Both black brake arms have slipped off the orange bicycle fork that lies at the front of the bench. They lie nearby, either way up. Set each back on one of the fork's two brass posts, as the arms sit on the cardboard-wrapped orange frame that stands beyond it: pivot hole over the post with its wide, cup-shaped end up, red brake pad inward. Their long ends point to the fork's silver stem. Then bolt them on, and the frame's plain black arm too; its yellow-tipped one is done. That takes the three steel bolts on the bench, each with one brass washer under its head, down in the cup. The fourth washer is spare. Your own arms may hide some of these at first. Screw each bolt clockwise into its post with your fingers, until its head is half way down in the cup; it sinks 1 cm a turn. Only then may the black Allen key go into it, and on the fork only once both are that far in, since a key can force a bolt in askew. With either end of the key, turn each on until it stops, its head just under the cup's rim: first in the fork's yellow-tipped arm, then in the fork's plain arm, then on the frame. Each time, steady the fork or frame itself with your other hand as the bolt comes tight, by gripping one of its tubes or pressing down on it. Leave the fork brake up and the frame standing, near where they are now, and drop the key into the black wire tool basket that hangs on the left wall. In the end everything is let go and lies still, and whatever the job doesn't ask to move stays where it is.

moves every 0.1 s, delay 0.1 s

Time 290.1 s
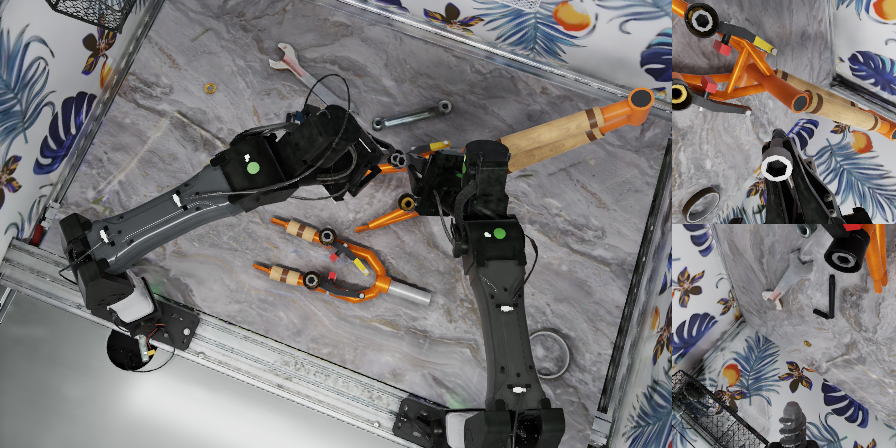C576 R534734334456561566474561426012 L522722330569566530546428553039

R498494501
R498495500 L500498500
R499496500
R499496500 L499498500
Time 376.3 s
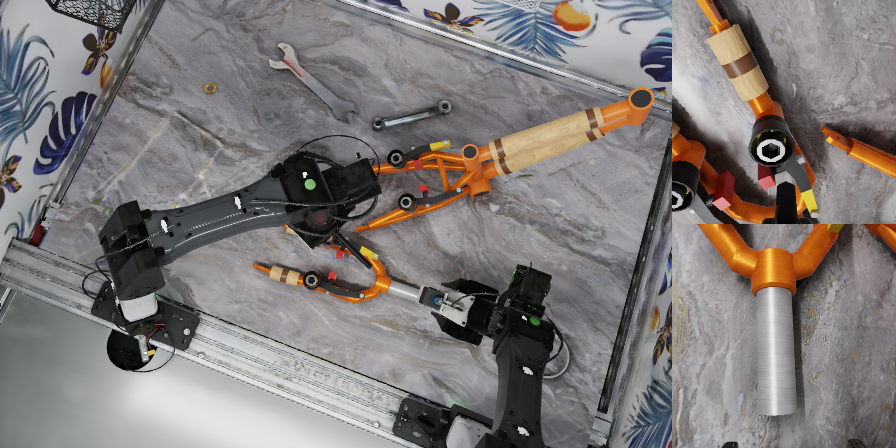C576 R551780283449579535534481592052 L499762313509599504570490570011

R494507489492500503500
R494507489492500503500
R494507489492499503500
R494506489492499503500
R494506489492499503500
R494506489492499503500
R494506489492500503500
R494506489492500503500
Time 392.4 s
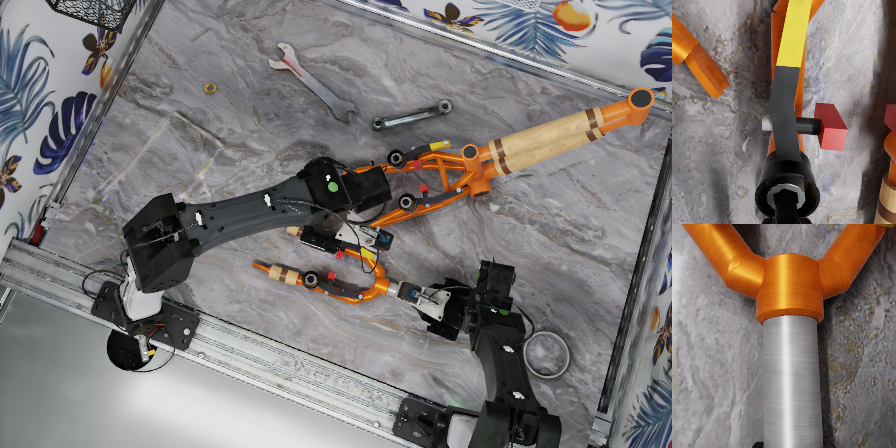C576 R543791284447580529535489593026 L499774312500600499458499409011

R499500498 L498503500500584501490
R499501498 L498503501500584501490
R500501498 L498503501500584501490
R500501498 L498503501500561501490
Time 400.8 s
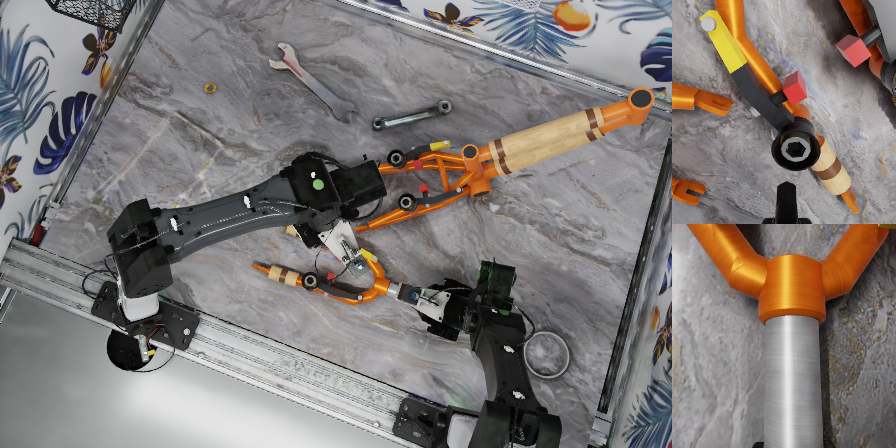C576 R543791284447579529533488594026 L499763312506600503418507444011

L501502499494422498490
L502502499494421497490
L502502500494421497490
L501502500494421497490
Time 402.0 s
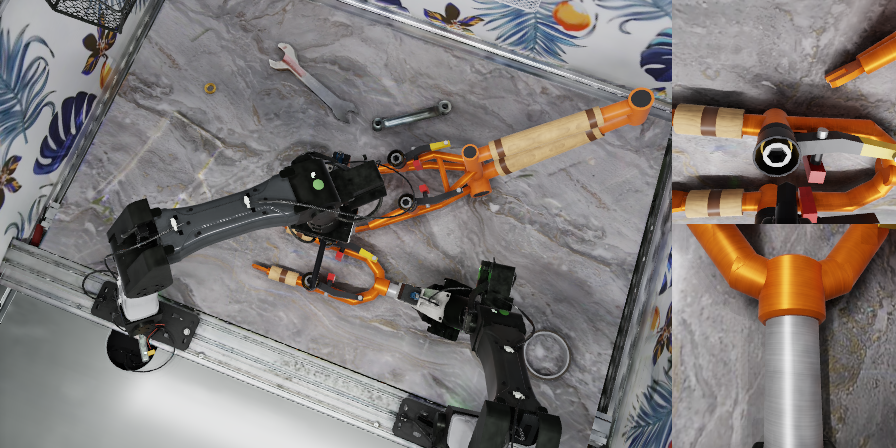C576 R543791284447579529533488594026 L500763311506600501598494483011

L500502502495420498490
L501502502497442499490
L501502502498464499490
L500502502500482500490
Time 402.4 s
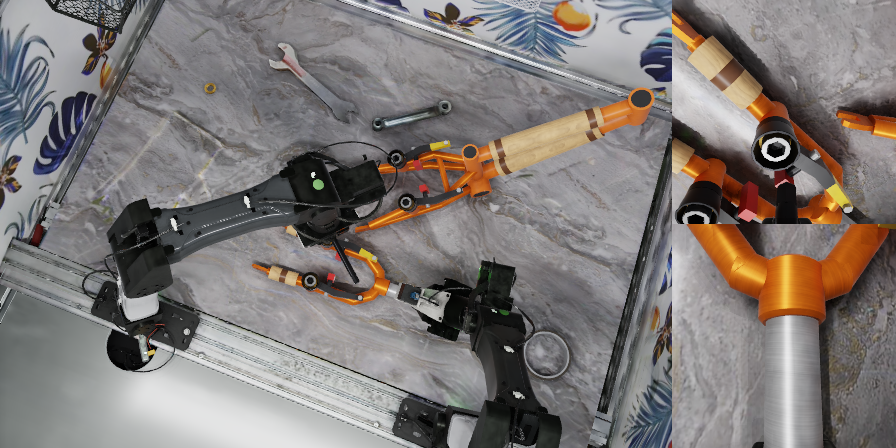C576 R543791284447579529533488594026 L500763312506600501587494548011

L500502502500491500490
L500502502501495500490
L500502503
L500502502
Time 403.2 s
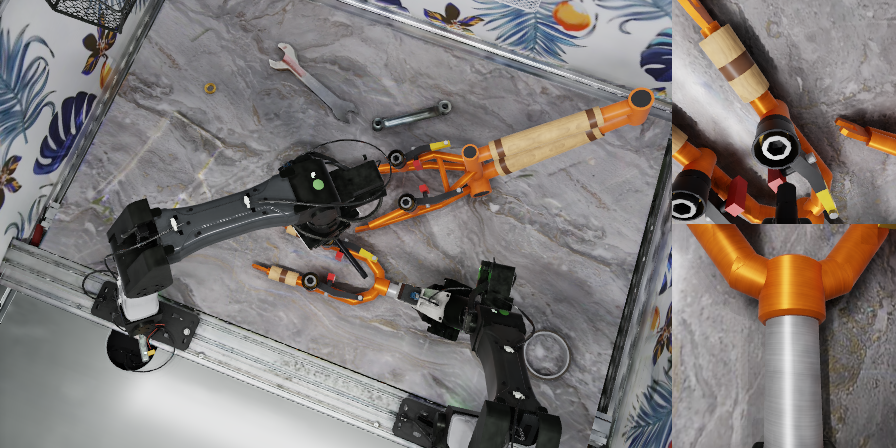C576 R543791284447579529533488594026 L500763312507600501581494559011

L500502502
L500502502
L500502502503518501490
L500502502504536501490
L499504502504534502490
L498507502503524502490
L498511502502513502490
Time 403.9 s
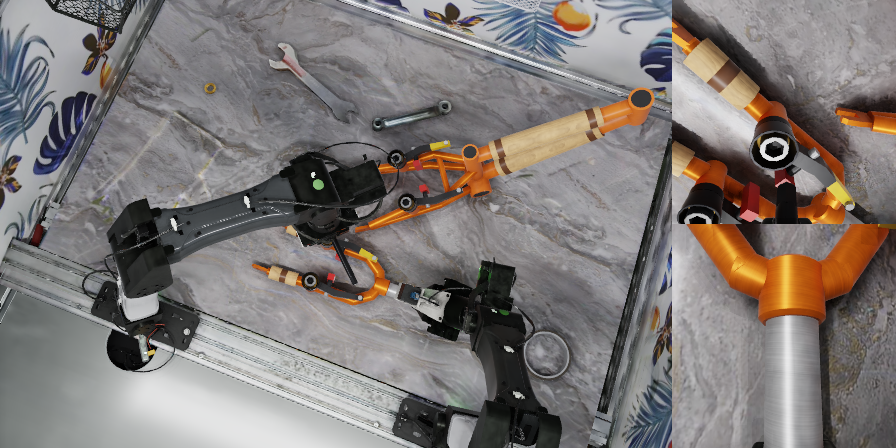C576 R543791284447579529533488594026 L500763312507600501591493541011

L497514502501508503490
L496514501501505503490
L497514501501504504490
L497516501500503504490
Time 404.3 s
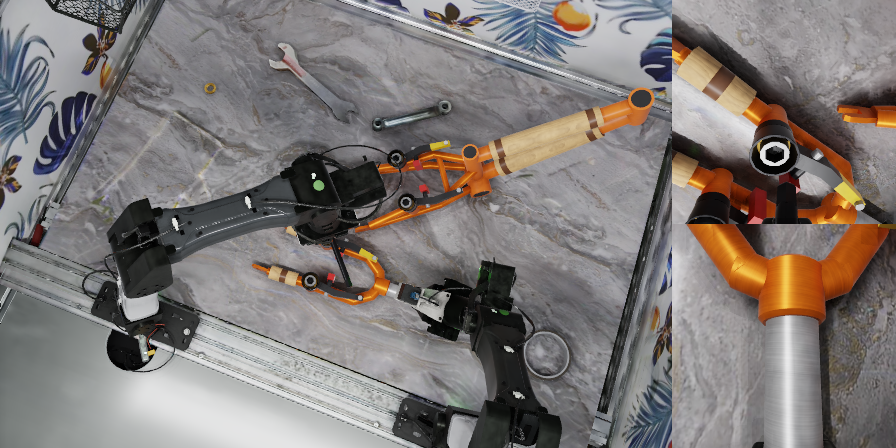C576 R543791284447579529533488594026 L500765311507600501594493533011

L497517502500502505490
L497519502500502506490
L497519501500502506490
L496519501500502506490
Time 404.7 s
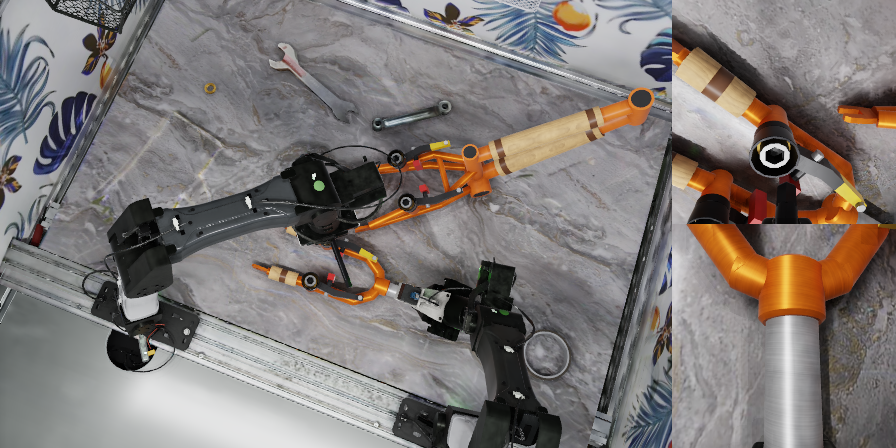C576 R543791284447579529533488594026 L500765312507600501594493533011

L496517502500502505490
L496516502500502505490
L496516502500502505490
L496516501500502505490
L496516501500502505490
L497516501500502505490
L497516501500502505490
L496516501500502505490
L496516502500502505490
L496516502500502505490
L496516501500502505490
L497516501500502505490
L496516501500502505490
L496516502500502505490
L496516502500502505490
L496516501500502505490
L497516501500503505490
L496516501500503505490
L496516501500502505490
L496516501500502505490
L496516501500502505490
L496516501500502505490
L496516501500502505490
L496513501500502505490
L496509502500503504490
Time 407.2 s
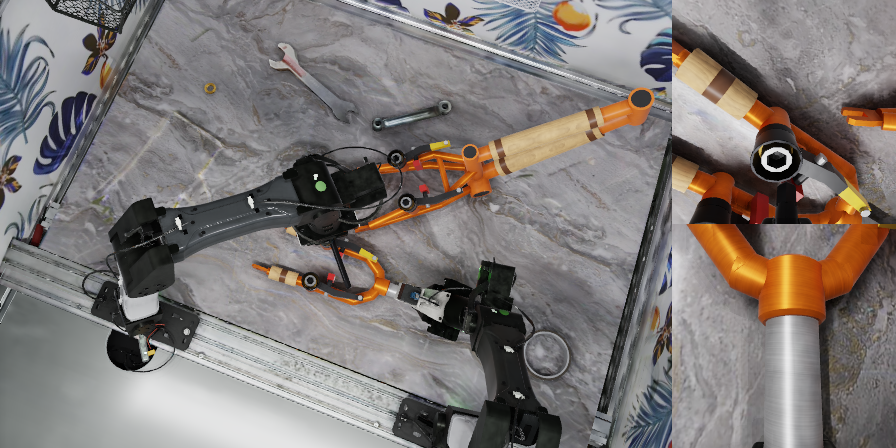C576 R543791284447579529533488594026 L500767311505600500595495532011

L496502502501503503490
L496497502501503502490
L496500501501502503490
L496503501501501504490
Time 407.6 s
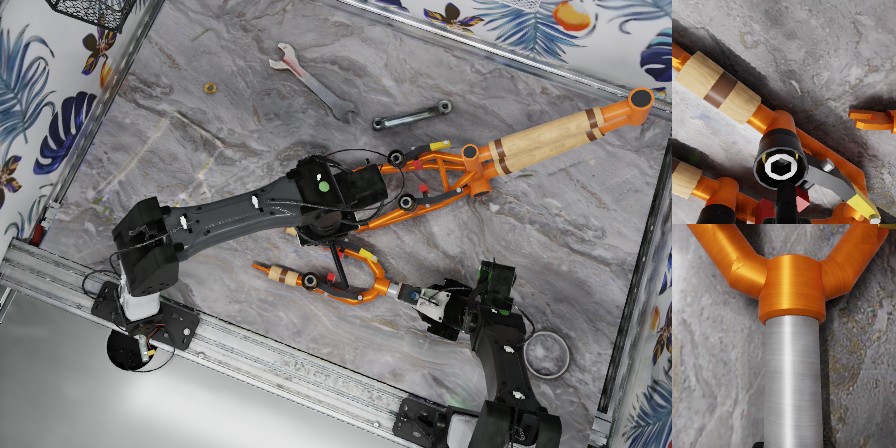C576 R543791284447579529533488594026 L500768311504600500595497530011

L497505501500501504490
L497508502500501504490
L497507502500501504490
L498504502500501503490
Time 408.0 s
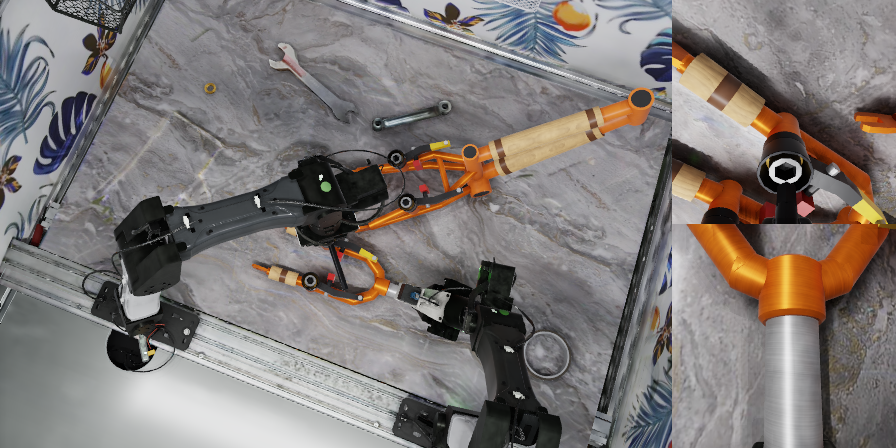C576 R543791284447579529533488594026 L499769311502600500595498530011

L498502501
L498502501
L498501501
L498501502
L498501501
L498501501
L498501501
L498501501
L498501501
L498501501
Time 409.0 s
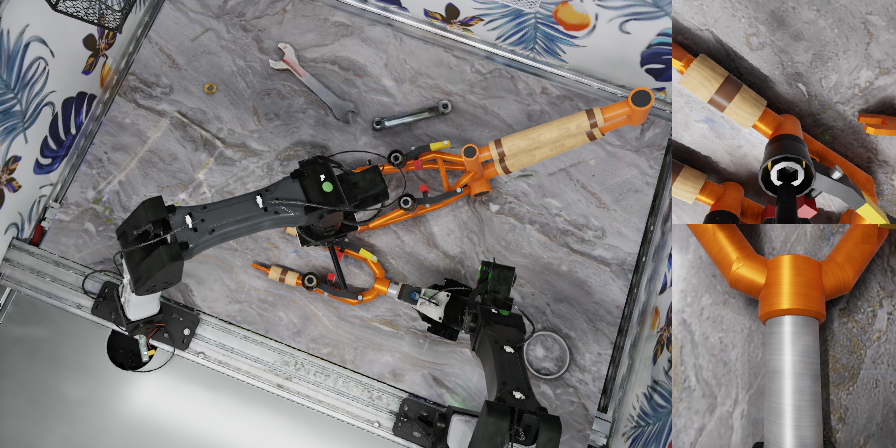C576 R543791284447579529533488594026 L499770311501600499596500529011

hold
L500499502
L501499502
L501499501
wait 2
L501499501
L501498501
L501498501
L500499501
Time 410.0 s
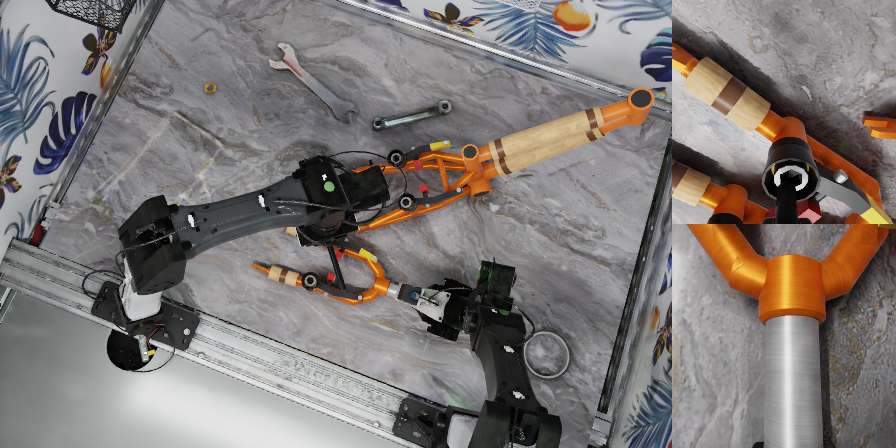C576 R543791284447579529533488594026 L499770311499600499596501529011

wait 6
L501497501501500499490
L501494501501499498490
L502492501502499497490
L503489501502499495490
L503491501502499496490
L503494501501498497490
L503497501501499497490
L503500501501499498490
L503499501
L503499501
L502499501
L502499501
L502499501
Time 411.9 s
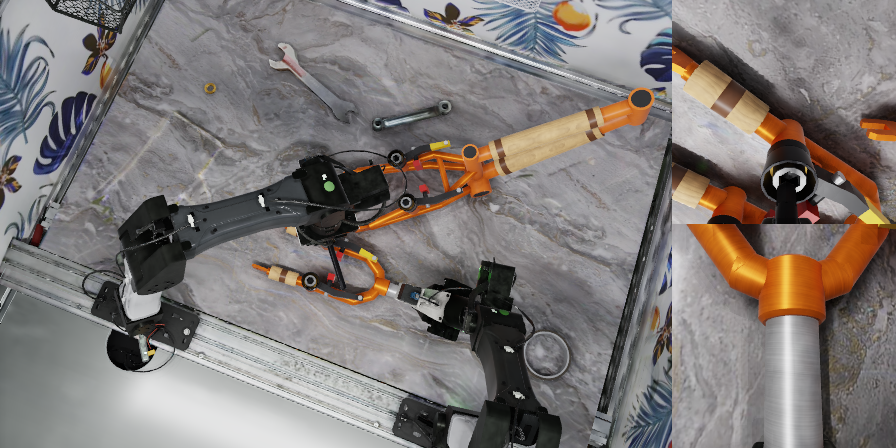C576 R543791284447579529533488594026 L499770312500600500596500529011

L503499501
L503499501
L502499500
hold
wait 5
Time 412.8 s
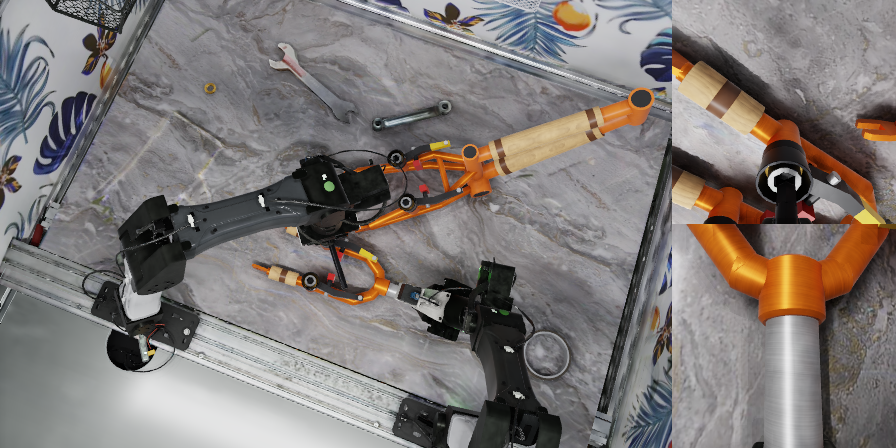C576 R543791284447579529533488594026 L499770312500600501596499529011

hold
hold
hold
hold
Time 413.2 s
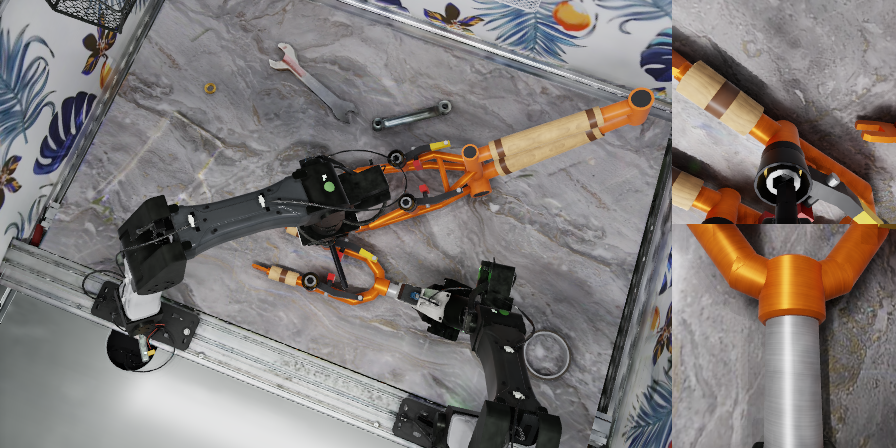C576 R543791284447579529533488594026 L499770312501600501595499530011

hold
L500498500
L500498500
hold
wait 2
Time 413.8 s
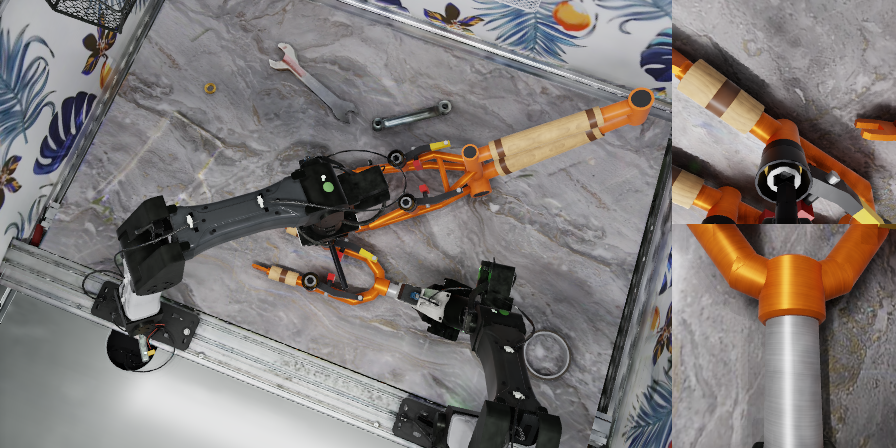C576 R543791284447579529533488594026 L499770312501600501595499530011

hold
L500501500
L500502500499500501490
L500504500
L500505500499500502490
L500507500
L500509500498500503490
L500511500498500503490
L499512500498500504490
L499514500498500504490
L499516500498500504490
L499518500498500504490
L499519500498500504490
L500518500498500504490
L500515500498500503490
L500514500498500503490
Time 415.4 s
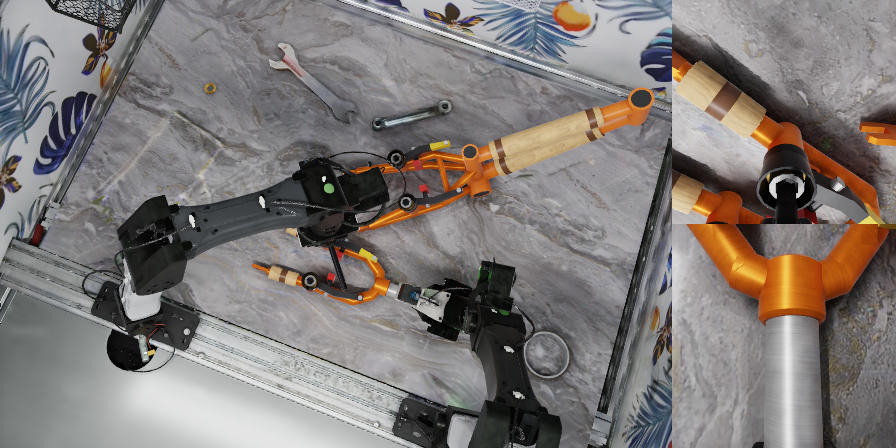C576 R543791284447579529533488594026 L499772312500600501595499530011

L500513500498500503490
L500512500498500503490
L500512500498500503490
L500512500498500503490
L500512500498500503490
L500512500498500503490
L500512500498500503490
L500511500498500503490
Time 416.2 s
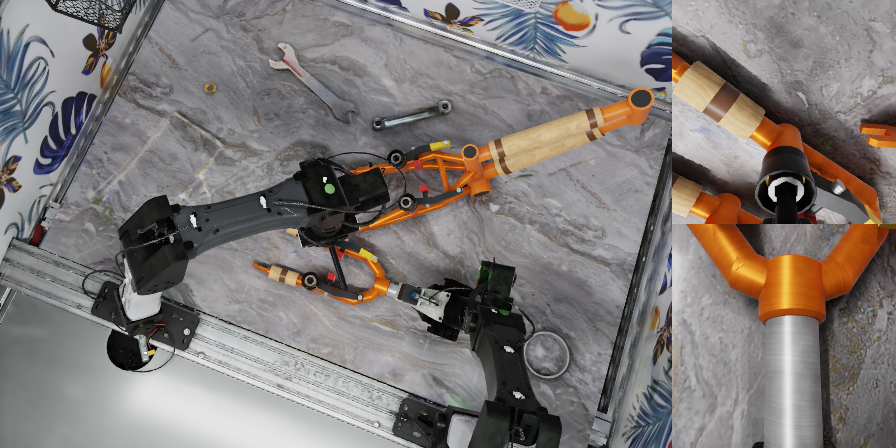C576 R543791284447579529533488593026 L499773312500600500595500530011

L499508501
L499504500
L499505500
L500505500
L500504500
L500504500
L500505500
L500504500
L500504500
L499504500
L499504500
L500504500
L500503500
L500503500499517502490
L500503500499533502490
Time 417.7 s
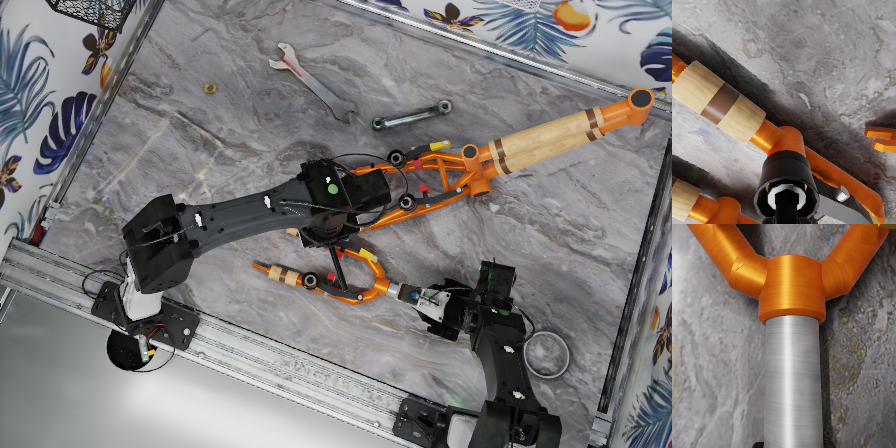C576 R543791284447579529534488593026 L499774312499600500596501529011

L500503500499547501490
L500503501500554501490
L500503501500543501490
L500503500500532501490
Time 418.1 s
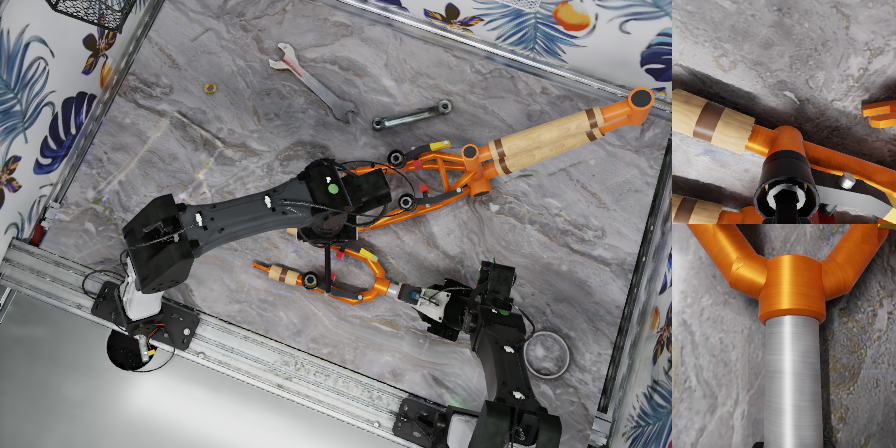C576 R543791284446579529534488593026 L500774312499600500600501497011

L499503501499522502490
L499503500499517502490
L499503500499514502490
L499503500499513502490
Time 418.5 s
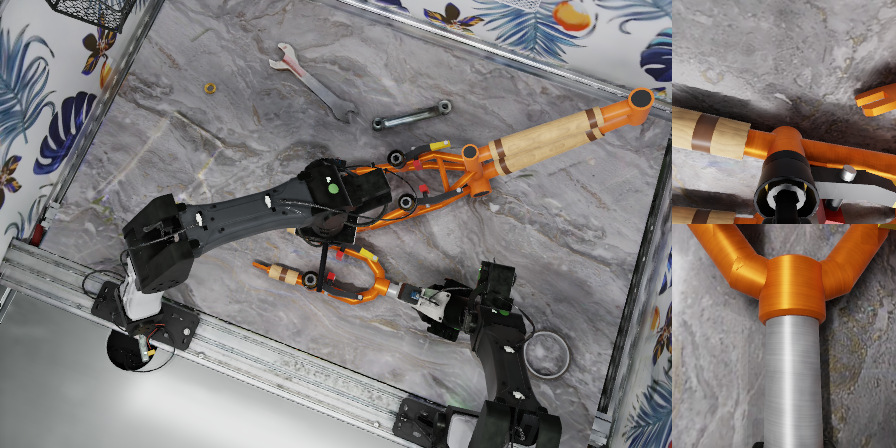C576 R543791284446579529534489593026 L500774312499600500599501484011

L499503500499512502490
L499503500499512502490
L499503500499512502490
L498503500499512502490
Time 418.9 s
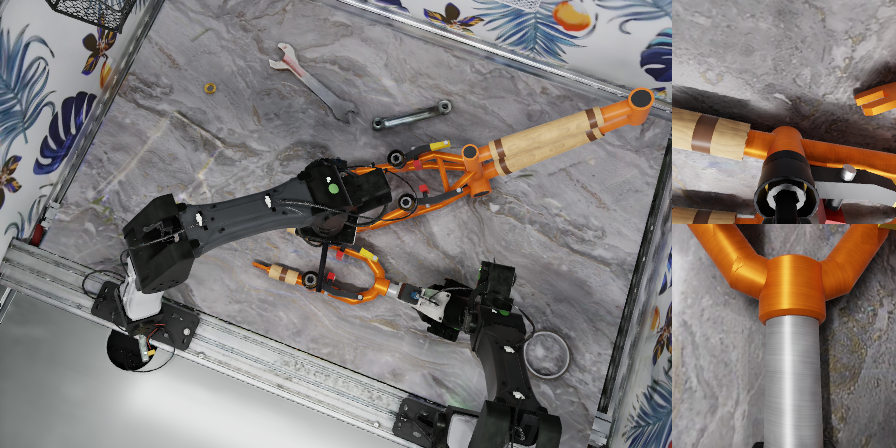C576 R543791284446579529534489593026 L500774312499600500599501483011

L499503500499512501490
L499503500499511502490
L499503500499511502490
L499503500499490502490
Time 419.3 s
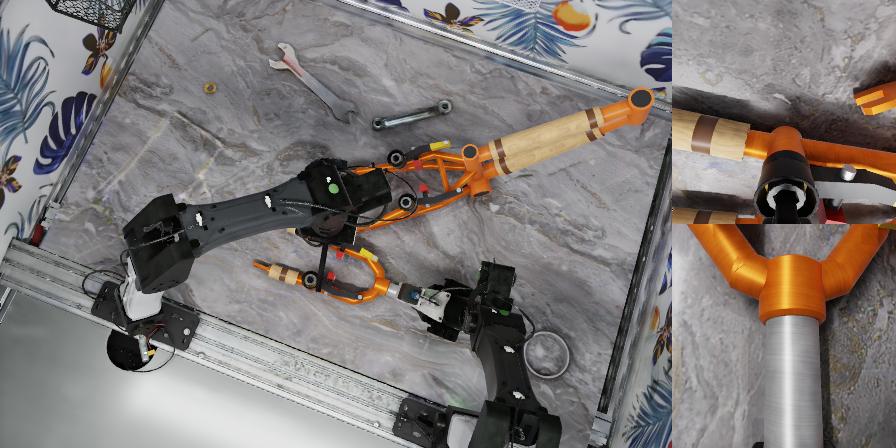C576 R543791284446579529534489593026 L500774312499600500598501483011

L498503500500468502490
L498503500500469502490
L498503500499477502490
L498503500499488502490
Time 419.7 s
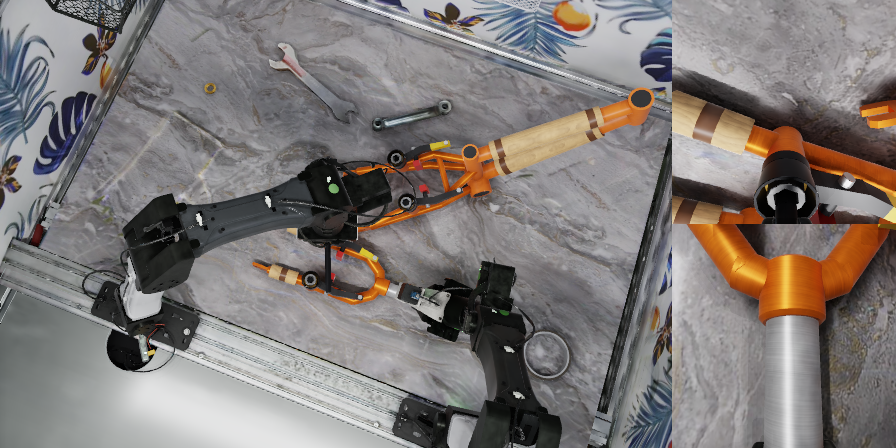C576 R543791284446579529534489593026 L500774312499600500600501499011

L498503500499494502490
L499503499499497501490
L499503500
L499503500
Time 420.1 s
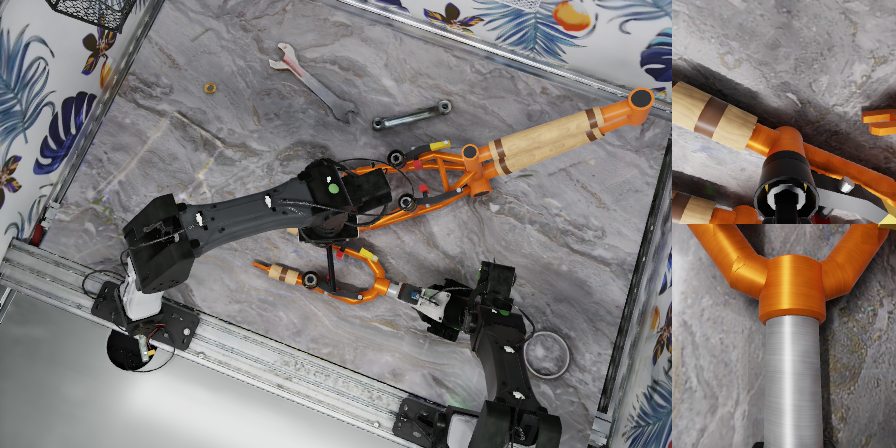C576 R543791284446579529534489593026 L500774312499600500600501508011

L499503499
L499503499
L499503499
L499503500
L499503499
L499503499
L499501499
L499500500
L499495500
L500491500
L500484500500499499490
L500478501501499497490
L500471501502499495490
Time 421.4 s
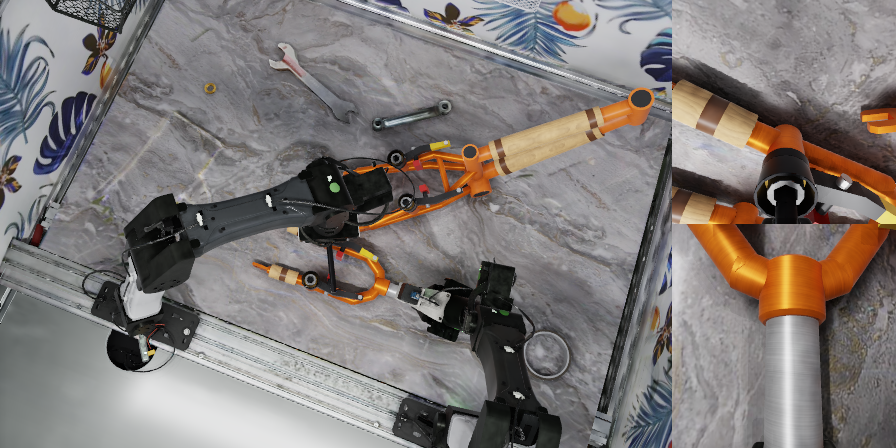C576 R543791284446579529534489593026 L500773312498600500600502509011

L500464501503499492490
L501465501503499492490
L500470501503499493490
L501478500502499495490
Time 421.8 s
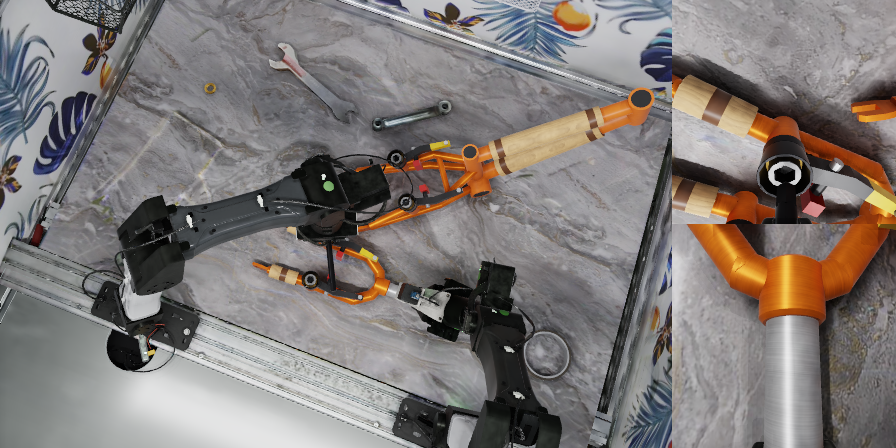C576 R543791284446579529534489593026 L500768312502600501600498509011

L500484500501499497490
L500485501501499497490
L500485501501499497490
L501485501501499497490
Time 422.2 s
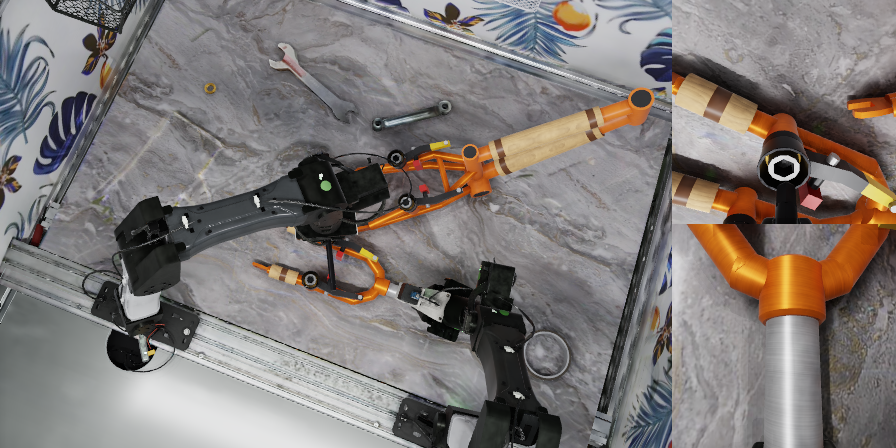C576 R543791284446579529534489593026 L500767312502600501600498509011

L501485501501499497490
L501485501501499496490
L501485501501499496490
L501485501501500496490
L501485500501500496490
L501485500501500496490
L501485500501500496490
L501485500501500496490
L501485500501500496490
L501486500501500497490
L501489500
L501494500
hold
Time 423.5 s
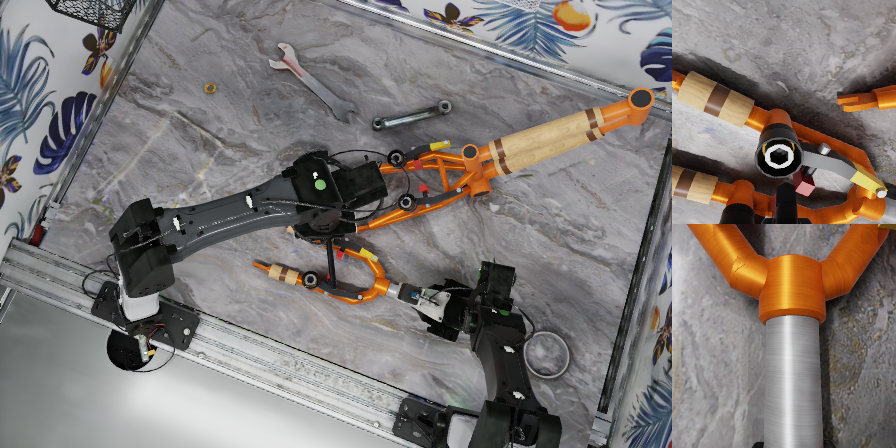C576 R543791284446579529534489593026 L500764312505600502599495509011

L500499500499484499490
L501499500498469499490
L501499500497456498490
L501499500497450498490
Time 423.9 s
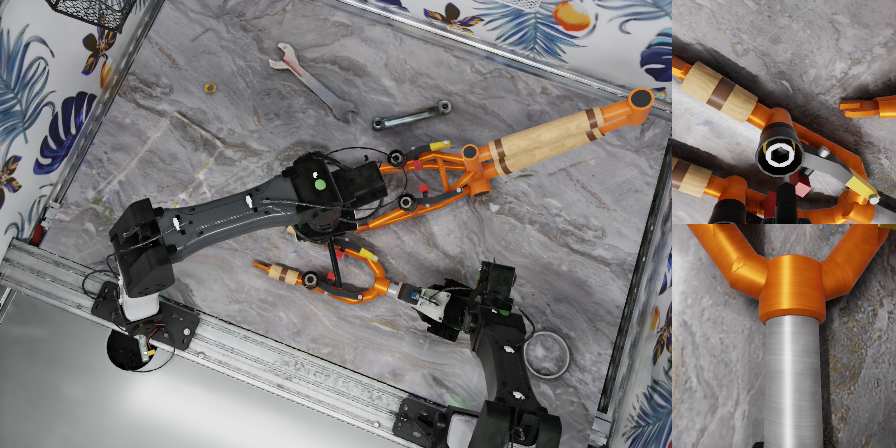C576 R543791284446579529534489593026 L500764312505600502597495524011

L501499500498462499490
L501499500498476499490
L500499501499487499490
L500500500499493500490
